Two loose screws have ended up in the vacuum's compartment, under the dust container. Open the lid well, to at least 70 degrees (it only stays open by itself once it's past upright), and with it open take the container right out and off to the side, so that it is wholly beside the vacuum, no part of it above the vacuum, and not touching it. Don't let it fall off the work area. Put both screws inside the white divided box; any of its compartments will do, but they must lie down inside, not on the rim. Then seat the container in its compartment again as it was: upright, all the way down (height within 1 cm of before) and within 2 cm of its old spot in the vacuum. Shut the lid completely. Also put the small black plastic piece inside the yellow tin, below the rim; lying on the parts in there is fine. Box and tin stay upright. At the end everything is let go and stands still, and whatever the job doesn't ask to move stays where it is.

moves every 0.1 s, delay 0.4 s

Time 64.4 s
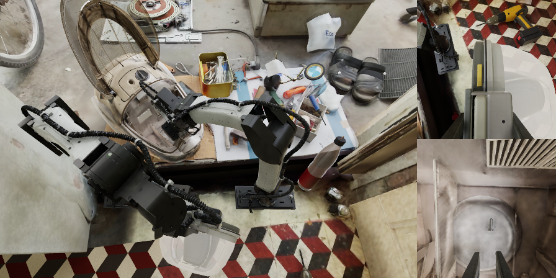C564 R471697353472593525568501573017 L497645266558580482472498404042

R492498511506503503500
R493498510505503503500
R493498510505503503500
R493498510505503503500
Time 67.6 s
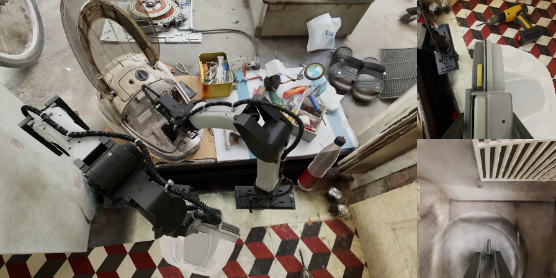C564 R468701356467589531570500571011 L497645266558580482472498404042

R503503499499500499495
R503503499499500499495
R502503499499500499495
R502503499499500499506
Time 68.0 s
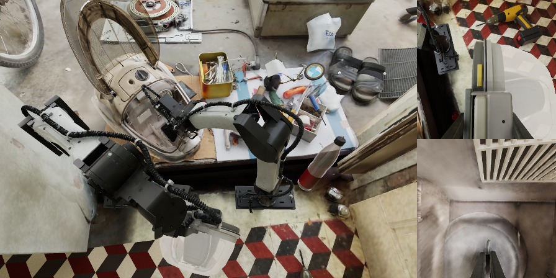C564 R468701356467589532570500571005 L497645266558580482472498404042

R503503499
R503503499
R503503499
R502503499
R502503499
R502503499
R503503499
R502503499
R502503499
R502503499
R502503499
R502503499
R502503499
R503496499
R503489499
R503473498500500498500
R504456498
R503437498
R501422498502499501500
R506411497502500502500
R513409496501501501500
R536424507498505498500
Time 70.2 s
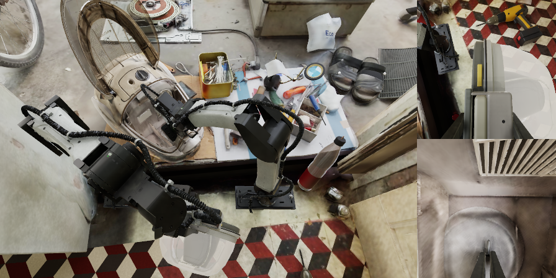C564 R469697356471591529570499571005 L497645266558580482472498404042

R557440520496509495500
R576461531493513493500
R579471532492512494500
R578477526491510495500
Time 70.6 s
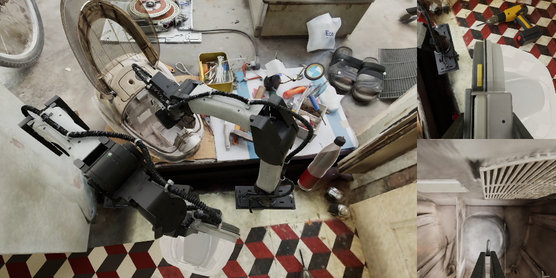C564 R468677358469590531571500571005 L497645266558580482472498404042

R576480521492508497500
R576484514492507499500
R576488508493507500500
R576490500494506501500
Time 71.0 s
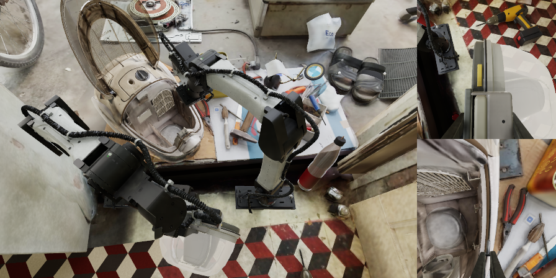C564 R494669374484594530585497553005 L497645266558580482472498404042

R575490495495506501500
R576492489495505502500
R575492486496505502500
R574493486497505503500
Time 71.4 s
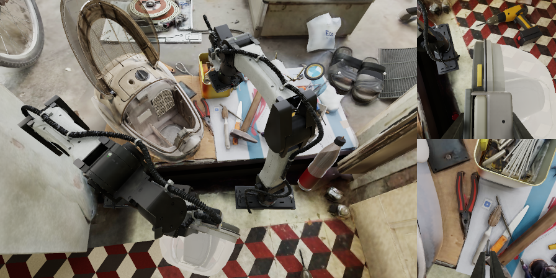C564 R521669384493596526592497538005 L497645266558580482472498404042

R573493487497505503500
R571493488497505503500
R571496491497504502500
R570498496497504502500
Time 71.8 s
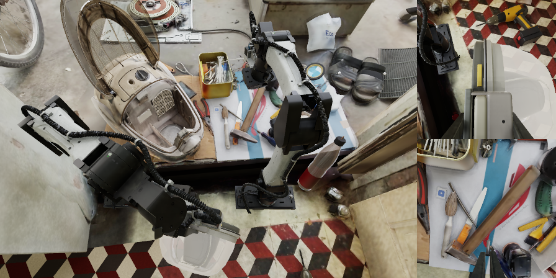C564 R551671385498598520597497523005 L497645266558580482472498404042

R570498500497504503500
R566500500497504503500
R561503500498504503500
R537514498498501503500
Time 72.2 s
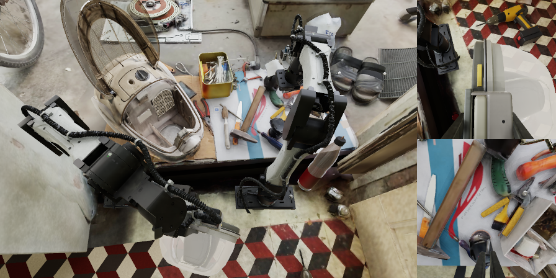C564 R579673384502599516600496509005 L497645266558580482472498404042

R517523498499498503500
R501527500501496502500
R496532503502496502500
R496524506504496501500
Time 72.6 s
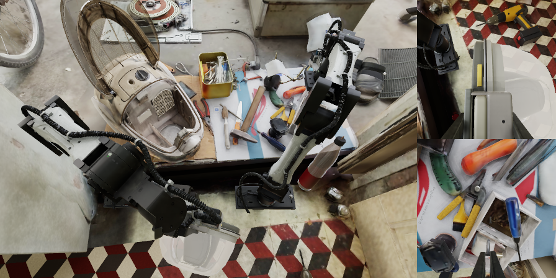C564 R603678384504599512600497498005 L497645266558580482472498404042

R498515509505496500500
R498504510505496500500
R497499509505497501500
R496497507503497501500
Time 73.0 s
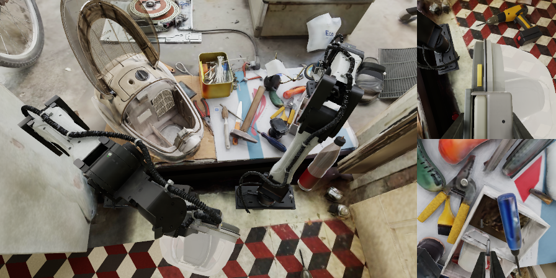C564 R603690381501600508600499498005 L497645266558580482472498404042

R494497504502497502500
R494497503502497502500
R494497502502497503500
R493497502501497503500
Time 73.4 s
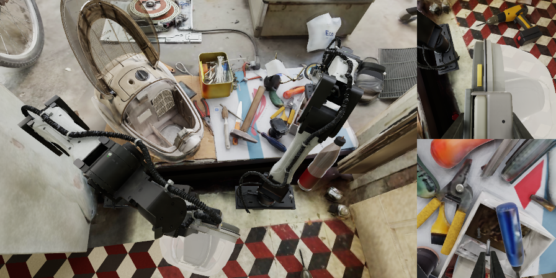C564 R605692383503599511600497499005 L497645266558580482472498404042

R493497502501497503500
R493497502501497503500
R494496503502497502500
R494496503502497502500
R494496503502497502500
R493497502501497503500
R493497502501497503500
R493496502501497503500
R493496503502497503500
R494496503502497502500
R494496503502497502500
R493496503502497503500
R493497502501497503500
R493496502501497503500
R493496502501497503500
R494496503502497502500
R494496503502497502500
R494496503502497502500
R493501503501497503500 L502499506500498500490
R492505503501497503500 L503498513500495500490
R491511503501497503500 L508494532500488500490
R491516503501497503500 L511491548500482500490
R491514504502497502500 L512487566500476500490
R493511505503497502500 L510483574500474500490
R494504506503497502514 L506481577499475500490
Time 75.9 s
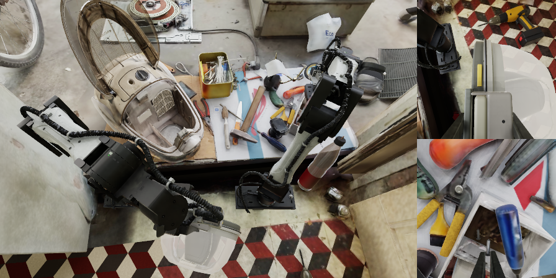C564 R604693383503599511600497499005 L498645269558580485477498403042

R494499507503497502511 L503482576499478501490
R494497506503497502506 L499483572499483502490
R493497505502497502500 L498485569498487504490
R492491504502497502500 L490485565497490504490
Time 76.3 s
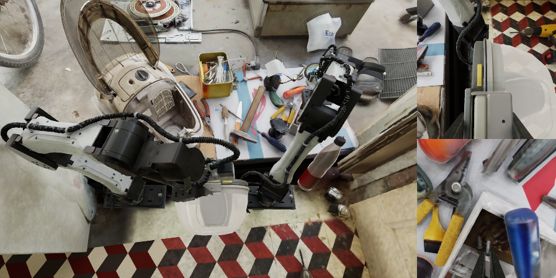C564 R604699382503599510600497499009 L504640294562578506512498401042

R492484504501497503500 L483484562496492503490
R492467504501497503500 L470486555495493501490
R492449505502497502500 L460489548493494501490
R486434500504498502510 L450493538492494500490
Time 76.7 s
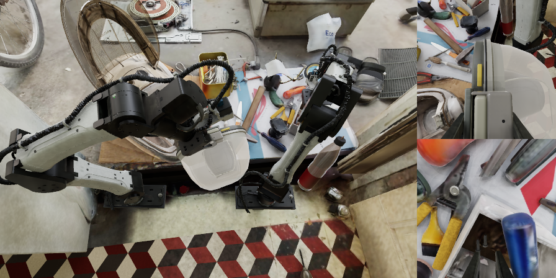C564 R604698383503599511600497499016 L503634319559578523537499407042

R476428490505498503510 L445496531490495499490
R458426474510499503533 L443498524491495497490
R446418466516501503527 L444498521492495495490
R439420462521502503537 L456508515491498494490
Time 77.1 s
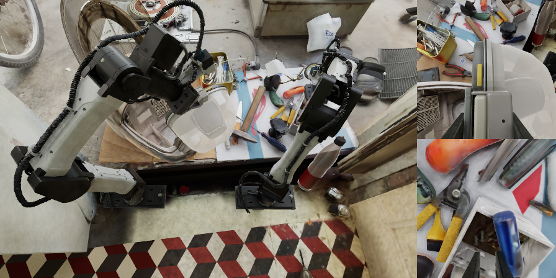C564 R606690385505599514600495499019 L489627346552578536558499419042

R439430463520502504524 L468517512489501493490
R447448469517502505527 L489531502490506492490
R454460475513502505515 L503541494490508491490
R465472481510501506512 L511547489492509491490
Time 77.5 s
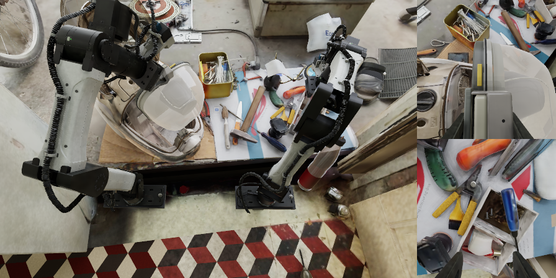C564 R596670377507597525600493497062 L464625360543578545573499432042

R472478486508500505505 L512541489496507491490
R479485490505499505500 L510533494501505491490
R482488493504499504500 L510532497502504491490
R484489494503498504500 L509533498501504491490
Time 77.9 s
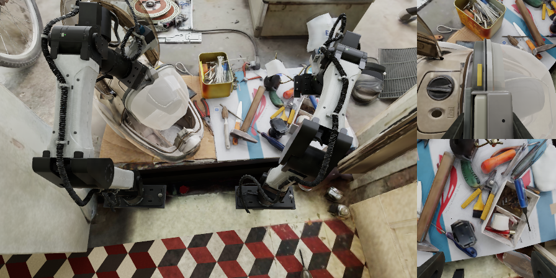C564 R585657369508592538600494493091 L458638362542583537573493432042

R485489494503498504500 L509535499500504491490
R486489494503497503500 L509527498500504491490
R486489495504497503500 L510518497500504491490
R486489495504497503500 L511506496500504491490
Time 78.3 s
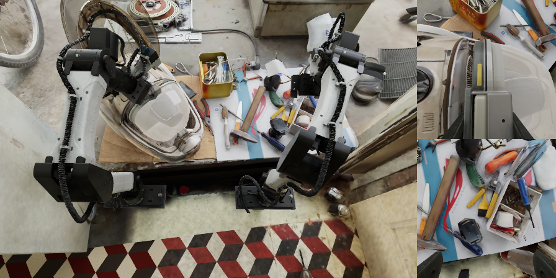C564 R583656368508592539600495492093 L458649361543582537572493431042

R486489495504497503500 L512500494500504491490
R486488495504497503500 L512499492498504490490
R486488495504497503500 L512500490497504490490
R486488495504497503500 L512502489496504491490
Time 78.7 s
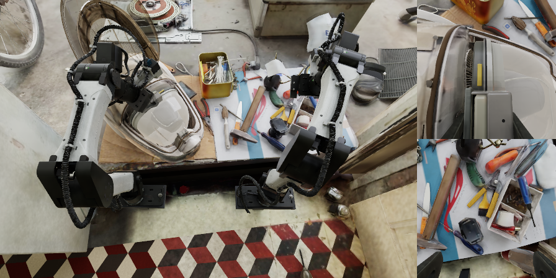C564 R583656368507592539600496491093 L457659362543582538572494431042

R486488495504497503500 L511502489496504491490
R486488495504497503500 L511502488496504491490
R488489496504498502500 L511502488496503491490
R492492497503498502500 L512502488495503491490
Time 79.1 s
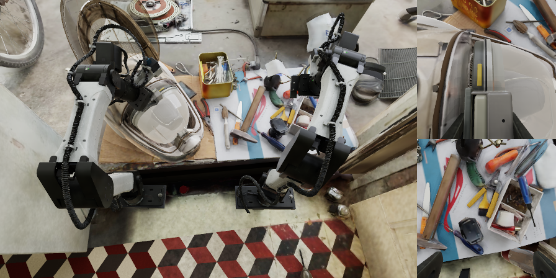C564 R583656368507592539600496491093 L457658363543581540572496431042

R496496499 L512502488495503491490
L512502488495504491490
L512502488496504491490
L512502488495503491490
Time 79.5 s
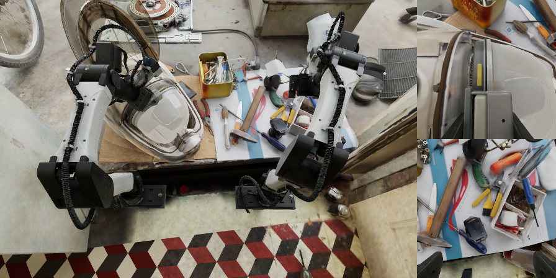C564 R580653366505591542600498493093 L457659363543581540572496431042

L512502488495503491490
L512502488495503491490
L512502488495504491490
L512505489496503491490
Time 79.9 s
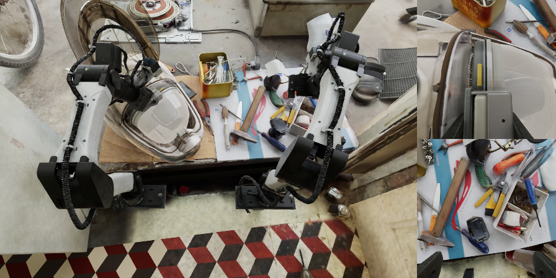C564 R579653366503591542600499494093 L457659363543581540572496431042

L512507490496503492490
L512510491496503492490
L513511492497503493490
L513511493497503493490
L512511493497502493490
L512510493497502493490
L513510492497502494490
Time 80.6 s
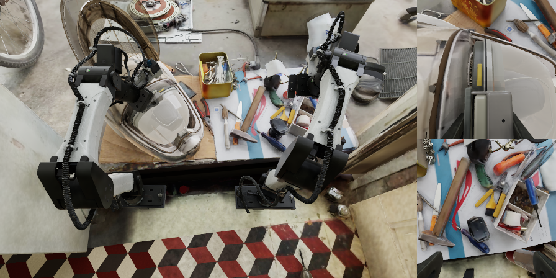C564 R579653366503591542600499494093 L457660363543581540572496431042

L512511490496502494490
L509512488494501495490
L507512487492501496490
L505513486491501497490
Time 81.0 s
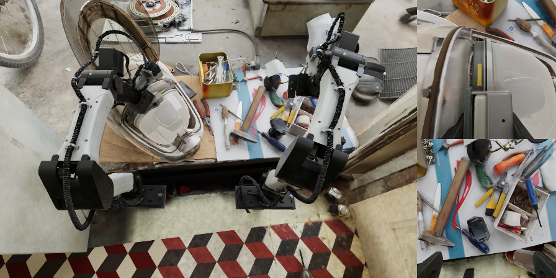C564 R579653366503591542600499494093 L457663364543580541572497431042

L505513486492501497490
L505513486492501497490
L505513487492501497490
L505513487492501497490
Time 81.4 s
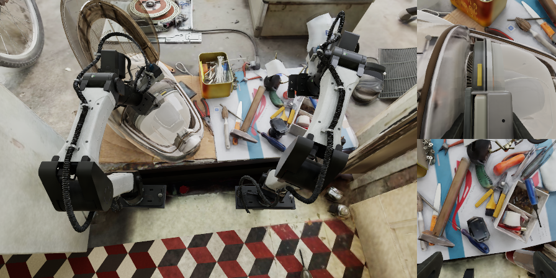C564 R579653366503590542600499494093 L458664364543580541572497430042

L505512487492501497490
L505512487492501497490
L505512487492501497490
L505512487492501497490
L505512487492501497490
L505512487492501497490
L505512487492501497490
L505512488492501497490
L505512488492501497490
L505512488491501497490
L505512488491501497490
L505512489491501497514
L505512488491501497510
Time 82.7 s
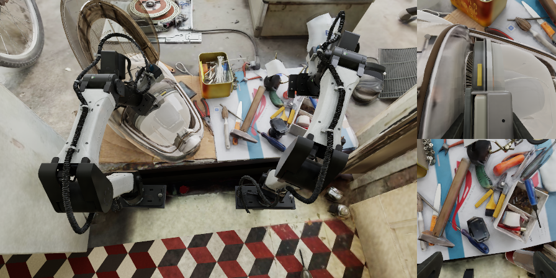C564 R579653366503590542600499494093 L458664363543580542572497430042

L505512489491501497508
L501512492492500499500
L501512492492500499500
L501512492492500499500
L498507490493500500500
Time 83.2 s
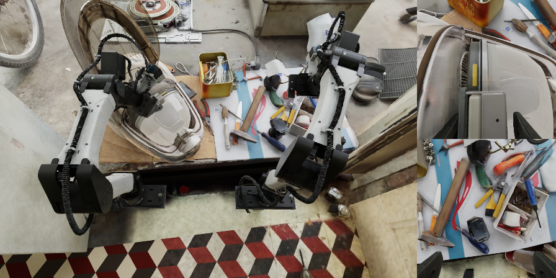C564 R579653366503591542600499494093 L459664363545579541571495430052

L495502488494500500500
L491486486494497498500
L487471484495494497500
L487449489497485492505
L491437494499479487505
L495432497499473482507
L495432500498470478500
L495433501497468476506
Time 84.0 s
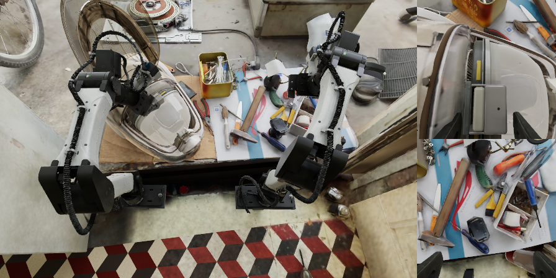C564 R579653366503591542600499494093 L455657362544578544575494435054

L494433503496466475500
L493435503495465474507
L490440505493464475505
L483446509492464477508
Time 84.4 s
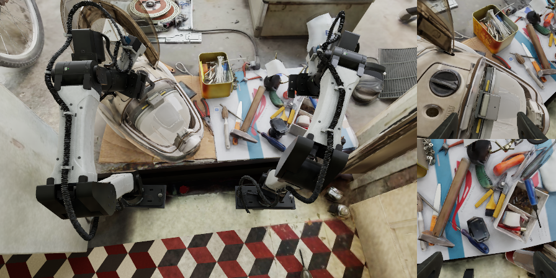C564 R579653366503591542600499494093 L454634365544566561588484455062

L477449511492464480506
L466455513494466485509
L459462513495470490507
L450473513495474496510
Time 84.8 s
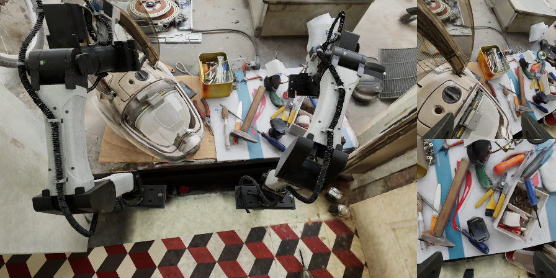C564 R579653366503591542600499494093 L454612366540554575591465477070

L442481514496477501507
L438493515498482506509
L437501515499486510506
L447511516497492510505
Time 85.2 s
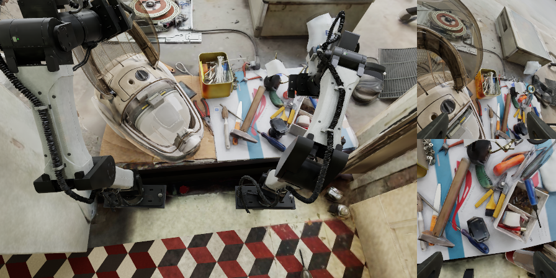C564 R579653366503591542600499494093 L445589372524544586586449502083

L459512520497498509500
L474513518496501506500
L482512514497502504500
L490507507498502504500
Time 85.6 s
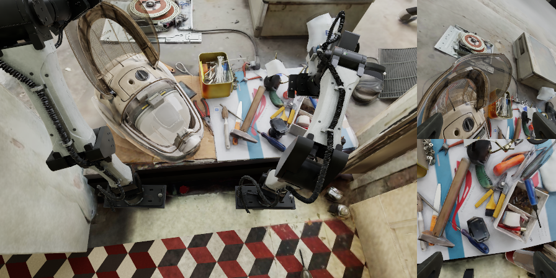C564 R579653366503591542600499494093 L425585377504543590587453518093

L493504502499501503500
L494503502499500503500
L493503502
L493503502
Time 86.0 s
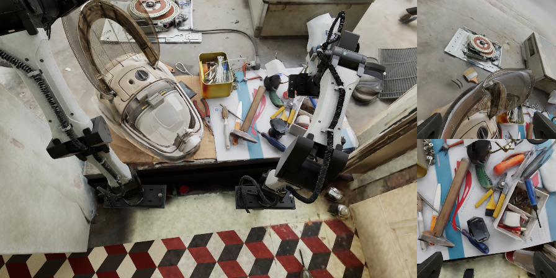C564 R579653366503591542600499494093 L420589382504546589588456519094

L493503502499499503500
L493503502499499503500
L493503502
L493503502
L493503502
L493503502
L493503502
L494503502
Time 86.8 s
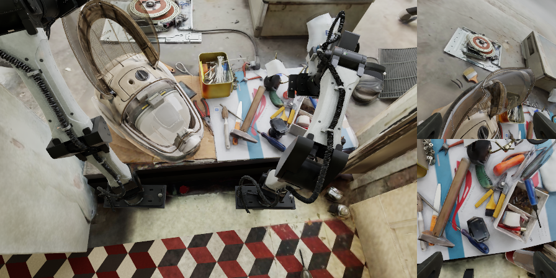C564 R579653366503591542600499494093 L420589382505546589588457518094

L495503502
L496503502
L496503502
L496503503
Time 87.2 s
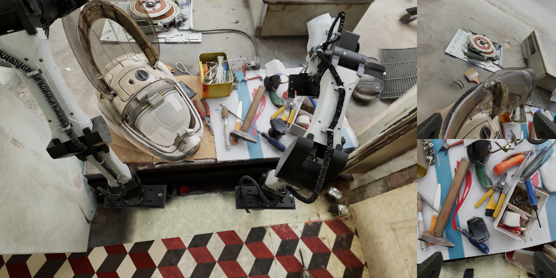C564 R579653366503591542600499494093 L419589381504546589589458518094

L496503503
L496503502
L496503502
L496503503
L496503503
L496503503
L496503502
L496503502
L496509505
L495515508
L494521510
L495515510504499502500
L499507508507499504495
L503501507508500505495
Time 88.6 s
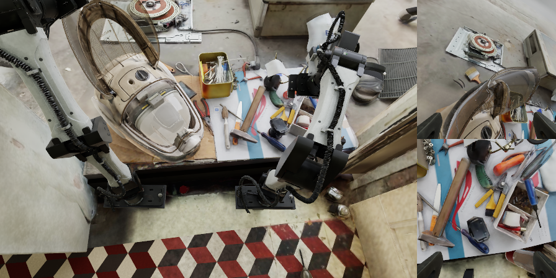C564 R579653366503591542600499494093 L419594383505550586588457520094

L510491502508500505487
L516485497508501505489
L522479491508502506487
L523479486508501507492
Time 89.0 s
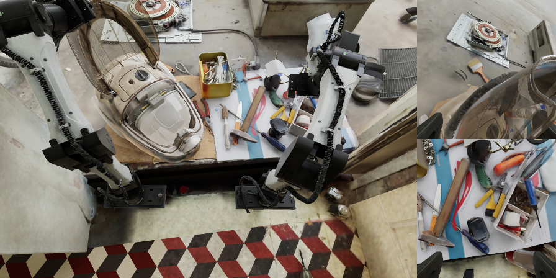C564 R579653366503591542600499494093 L417604385506553584588457521089

L528478483508503508491
L533477482509505509495
L537478481509507511495
L539481480509508512500
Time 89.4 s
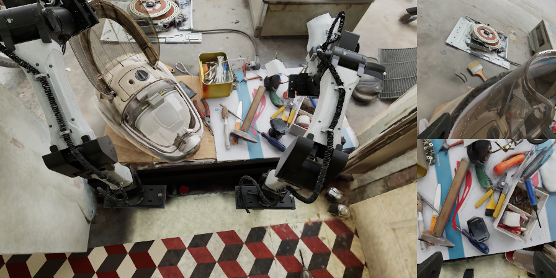C564 R579653366503591542600499494093 L421603384503552586590461520072

L538485480509509515500
L533489479508508517500
L531492479507508521500
L529493479507508524500
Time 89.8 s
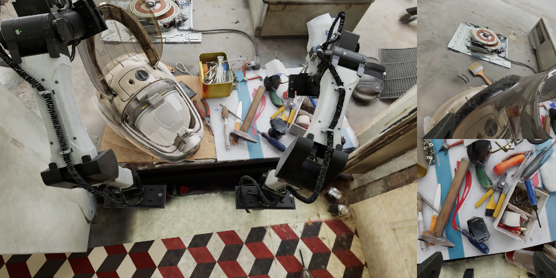C564 R579653366503591542600499494093 L431599378502548588595471514066

L527497478508507528504
L525500477508506531500
L523504477509506534507
L520505478510505535505
